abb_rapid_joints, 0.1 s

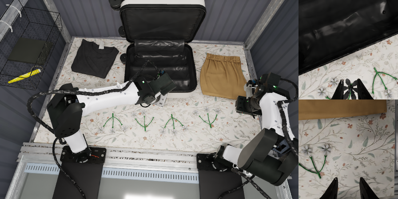R joints -24 72 51 -57 -3 -14, 224 -397 117, 24 -4 -97, -18 -98 0, 34. L joints -58 100 75 -41 -19 -36, 260 -12 134, 48 -16 -86, -32 -95 0, 22. Camera -144 1 862, 47 2 -88, 6 -100 0
T_ROB_R: MoveAbsJ [-24.2,71.5,51.3,-56.5,-3.1,-13.9], vmax, fine, tool0;
T_ROB_R: g_MoveTo 34.0;
T_ROB_L: MoveAbsJ [-58.3,99.5,75.0,-41.4,-18.9,-35.7], vmax, fine, tool0;
T_ROB_L: g_MoveTo 21.8;

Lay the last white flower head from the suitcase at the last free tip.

T_ROB_R: g_MoveTo 34.5;
T_ROB_L: MoveAbsJ [-63.4,96.1,63.2,-28.1,-27.6,-40.8], vmax, fine, tool0;
T_ROB_L: g_MoveTo 18.2;
